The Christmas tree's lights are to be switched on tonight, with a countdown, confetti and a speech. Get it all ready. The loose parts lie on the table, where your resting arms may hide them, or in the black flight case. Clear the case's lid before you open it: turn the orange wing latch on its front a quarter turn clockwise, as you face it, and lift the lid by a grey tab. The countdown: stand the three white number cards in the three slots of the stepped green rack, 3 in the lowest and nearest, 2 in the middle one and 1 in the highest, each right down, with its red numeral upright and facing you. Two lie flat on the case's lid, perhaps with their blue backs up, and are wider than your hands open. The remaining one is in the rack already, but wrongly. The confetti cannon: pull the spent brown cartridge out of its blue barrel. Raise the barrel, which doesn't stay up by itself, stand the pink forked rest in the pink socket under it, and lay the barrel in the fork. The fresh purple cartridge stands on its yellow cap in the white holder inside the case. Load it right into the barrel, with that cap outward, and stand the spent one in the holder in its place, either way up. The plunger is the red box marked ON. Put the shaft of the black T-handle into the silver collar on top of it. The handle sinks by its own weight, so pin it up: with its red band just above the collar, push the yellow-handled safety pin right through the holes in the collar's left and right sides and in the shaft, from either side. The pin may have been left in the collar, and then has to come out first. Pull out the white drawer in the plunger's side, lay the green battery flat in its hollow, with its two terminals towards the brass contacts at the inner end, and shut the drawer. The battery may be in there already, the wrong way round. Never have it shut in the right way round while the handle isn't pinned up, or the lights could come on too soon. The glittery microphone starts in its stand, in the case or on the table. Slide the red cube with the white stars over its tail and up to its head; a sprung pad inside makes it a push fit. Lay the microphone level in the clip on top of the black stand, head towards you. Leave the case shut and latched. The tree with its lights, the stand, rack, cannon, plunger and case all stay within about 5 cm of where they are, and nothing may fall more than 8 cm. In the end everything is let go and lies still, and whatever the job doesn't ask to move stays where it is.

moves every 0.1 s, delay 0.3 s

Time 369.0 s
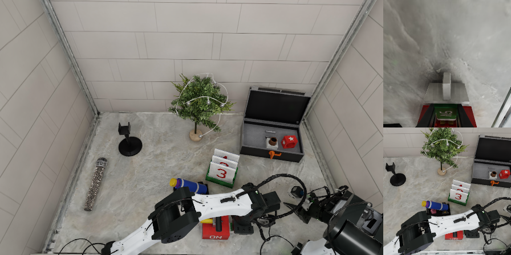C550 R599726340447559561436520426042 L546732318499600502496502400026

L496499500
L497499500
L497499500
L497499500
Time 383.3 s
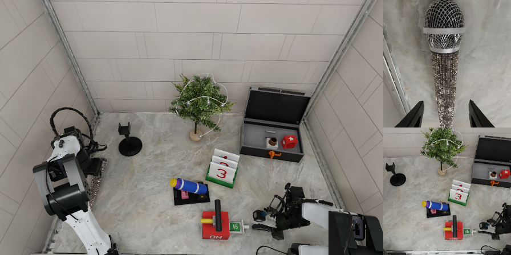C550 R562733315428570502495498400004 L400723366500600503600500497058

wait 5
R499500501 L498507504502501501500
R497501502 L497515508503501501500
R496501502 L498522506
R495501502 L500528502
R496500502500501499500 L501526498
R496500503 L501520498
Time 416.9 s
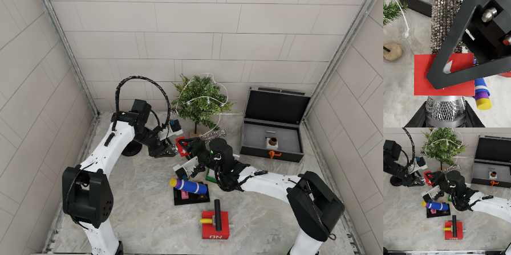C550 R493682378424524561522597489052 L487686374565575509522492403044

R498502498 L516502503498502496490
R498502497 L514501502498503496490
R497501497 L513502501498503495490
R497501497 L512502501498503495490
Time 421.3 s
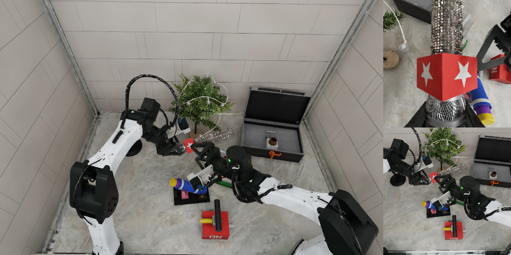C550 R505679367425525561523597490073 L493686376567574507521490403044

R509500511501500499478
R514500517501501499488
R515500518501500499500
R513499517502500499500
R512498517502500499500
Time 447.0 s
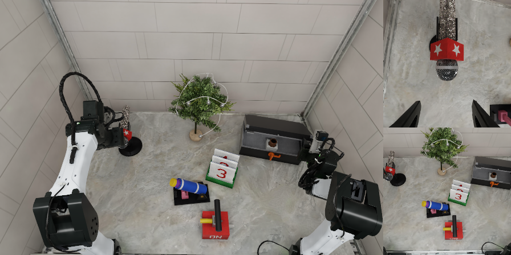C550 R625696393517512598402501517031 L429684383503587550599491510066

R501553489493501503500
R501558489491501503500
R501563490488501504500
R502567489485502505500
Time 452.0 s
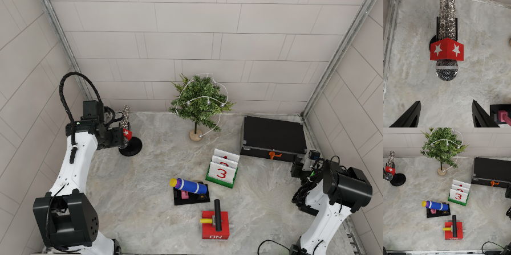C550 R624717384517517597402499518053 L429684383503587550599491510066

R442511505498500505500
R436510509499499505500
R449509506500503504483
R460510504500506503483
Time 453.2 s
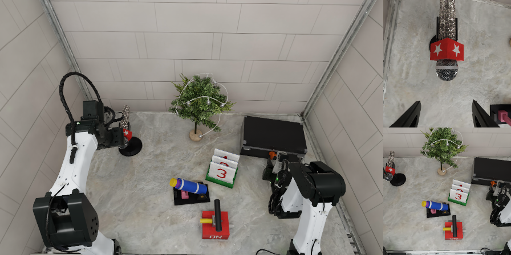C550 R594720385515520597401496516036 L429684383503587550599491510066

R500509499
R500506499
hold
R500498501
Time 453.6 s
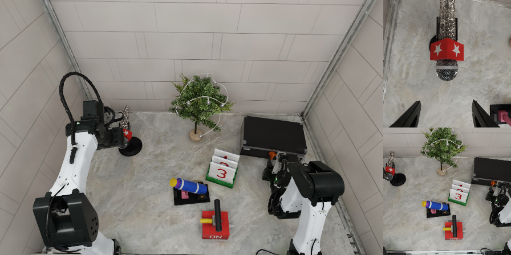C550 R594722385516522596402496517036 L429684383503587550599491510066

R499497501
R499498501
R500498501
hold
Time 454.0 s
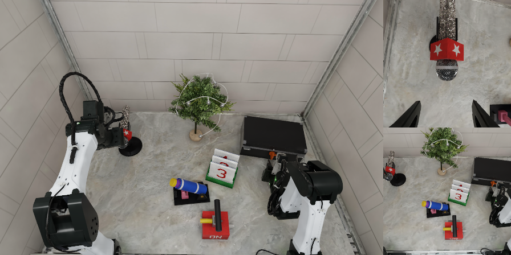C550 R594723384517522596402496518036 L429684383503587550599491510066

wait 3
R502502508
R503505516
R504505520
R504508517
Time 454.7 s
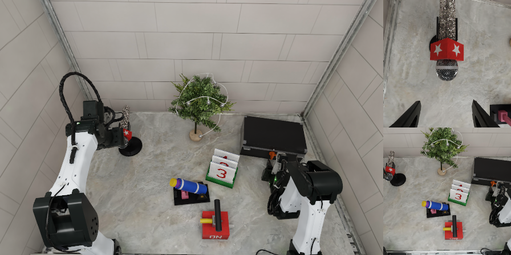C550 R594722385517521596402496518036 L429684383503587550599491510066

R505509512497499500500
R504510510496499500500
R503510506496499500488
R502509502496499500488
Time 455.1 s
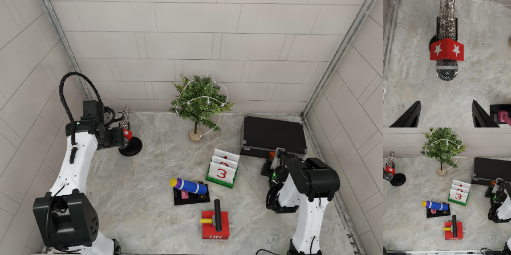C550 R595721392517518597402495518036 L429684383503587550599491510066

R502509499496499499480
R502509499496499499486
R502509499496500499492
R499508499496499500500
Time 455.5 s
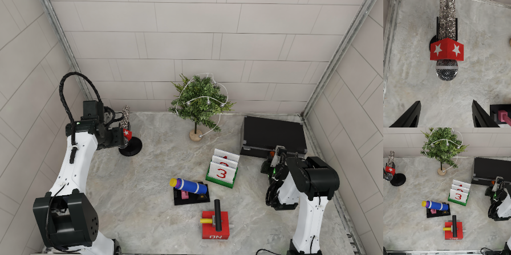C550 R595722394517518597402494518019 L429684383503587550599491510066

R500508499497499500500
R499506499
R499504499498499499500
R500502499499499498500
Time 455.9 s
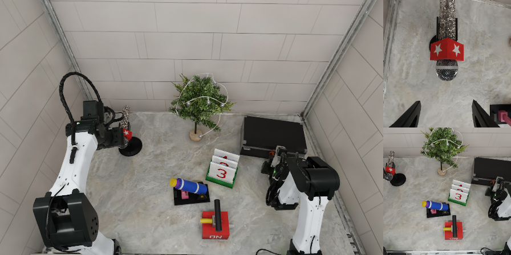C550 R596723393517520597402495519011 L429684383503587550599491510066

R500500500498497490500
R500499500497496482500
R500499500496494471500
R500497500496493463500
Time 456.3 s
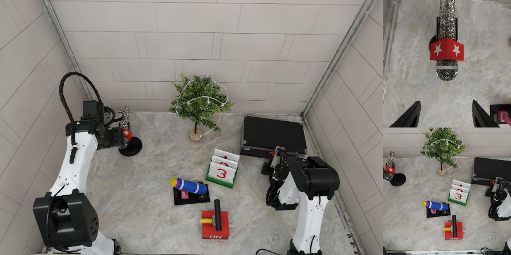C550 R595724393516522596402497517011 L429684383503587550599491510066

R500497500495492458500
R499496500495491456500
R500496500495491455500
R500496501495491454500
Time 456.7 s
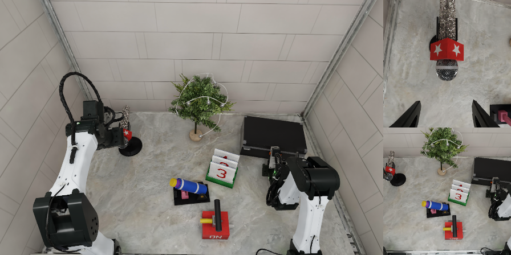C550 R596725393516523596404527510011 L429684383503587550599491510066

R500496501495491454500
R500496501494490454500
R499496501494490454500
R499496501494490455500
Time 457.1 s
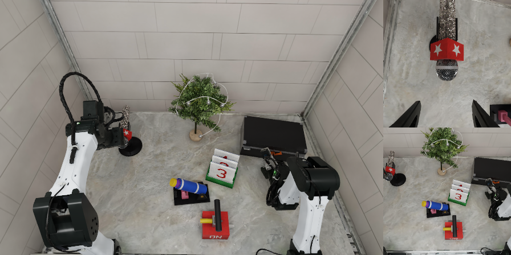C550 R597725393517523596423564498011 L429684383503587550599491510066

R497497501494490455500
R498497501494490455500
R498497500494490455500
R497498500494490456500
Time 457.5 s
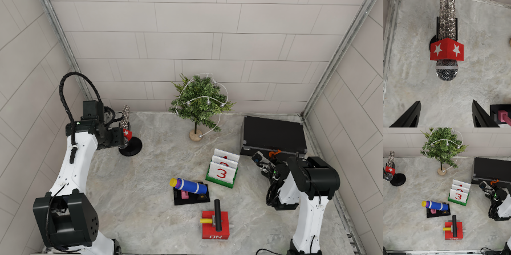C550 R598725393518523595457589486011 L429684383503587550599491510066

R497498500494491460500
R497498500495492465500
R497499500496494474500
R497499500497495480500
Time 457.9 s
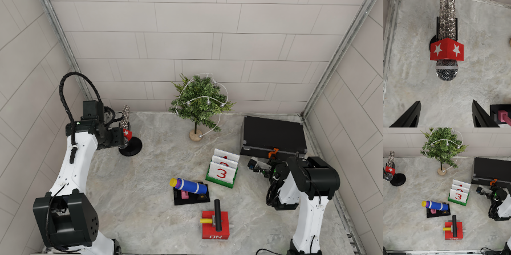C550 R598725393519523595497597477011 L429684383503587550599491510066

R497499500498496486500
R497499500498497490500
R497498500499498492507
R497499500499498492500
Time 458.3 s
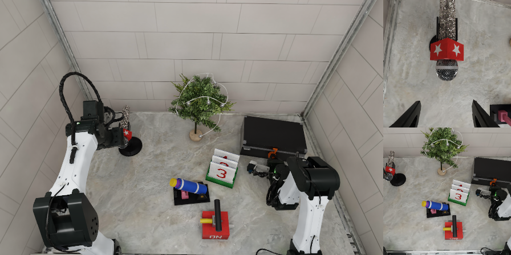C550 R598725393519523595514595474014 L429684383503587550599491510066

R497498500499498493500
R497498500499498494500
R497499500499498495500
R497499500499498496500
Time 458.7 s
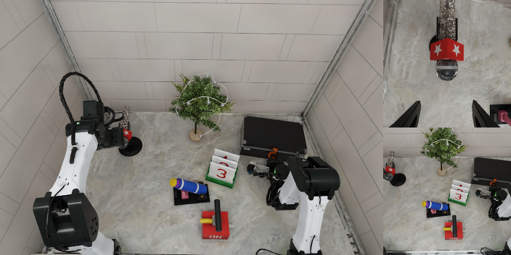C550 R598725393519523595517595473015 L429684383503587550599491510066

R497499500
R497499500
R497499500
R497499500
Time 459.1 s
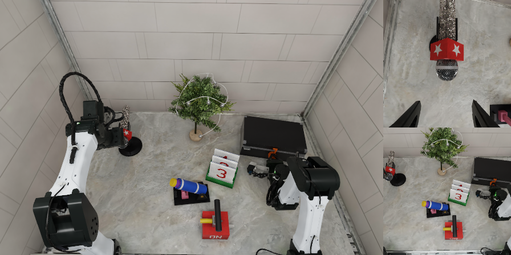C550 R598725393519523595521594473015 L429684383503587550599491510066

R497499500
R497499500
R497499500
R497499500
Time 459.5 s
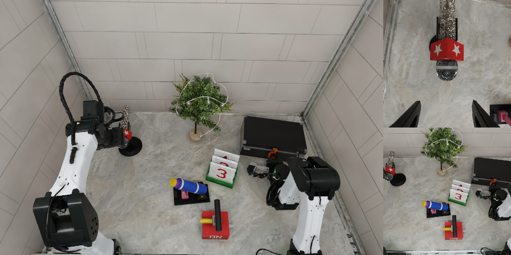C550 R598725393519524595522594472016 L429684383503587550599491510066

R498499500
R498499500501500501517
R498499500501500501517
R500498501502501503511
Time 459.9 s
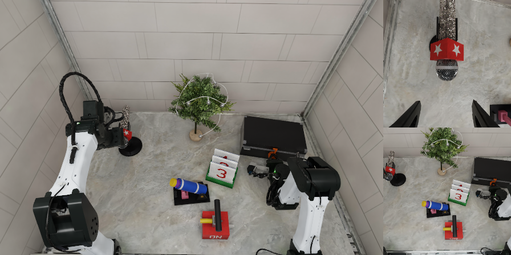C550 R598725393519524595522593472016 L429684383503587550599491510066

R510495501503504505500
R512495501503505505500
R511495501503505505500
R509495501503504504500
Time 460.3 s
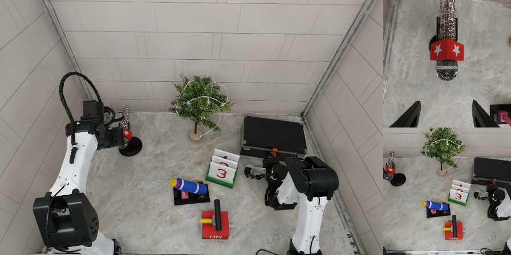C550 R594726393515526595528592471032 L429684383503587550599491510066

R505495501503503503500
R503496501503502502500
R502497500
hold
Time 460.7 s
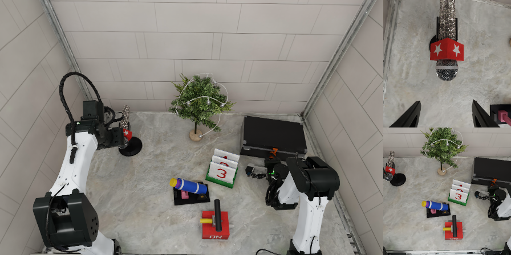C550 R596725393516525595523593472032 L429684383503587550599491510066

R501502500
R501503499
R501504499
R500504499
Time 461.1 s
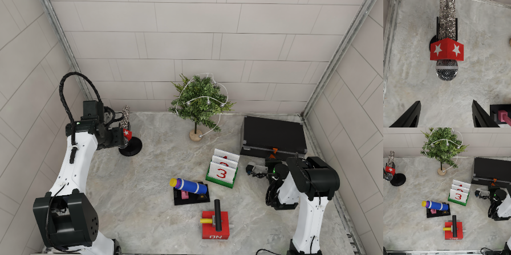C550 R596724393517522596522594474032 L429684383503587550599491510066

R500504499
R500504499
R500504499
R500504499
R500503499
R500502500
hold
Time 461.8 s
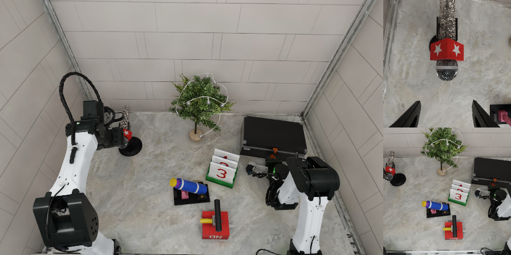C550 R597724393518522596522594474032 L429684383503587550599491510066

hold
R497499488
R495495475
R494487470
R493472475
R492465485504499500500
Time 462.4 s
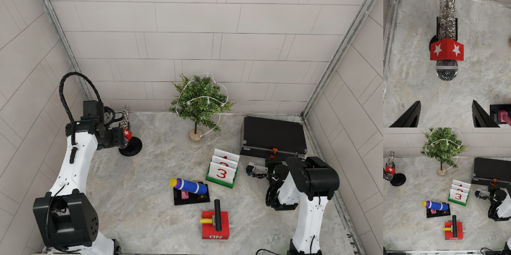C550 R597726389518526595522593471032 L429684383503587550599491510066

R493466491503499501500
R495480495
R496494496
R496503496497499500500
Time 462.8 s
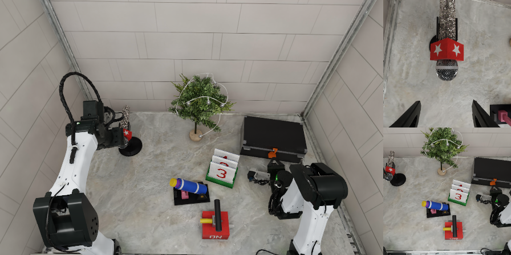C550 R596717383518522596522594474032 L429684383503587550599491510066

R496504496497499500500
R496501497
R495500498
R496498499
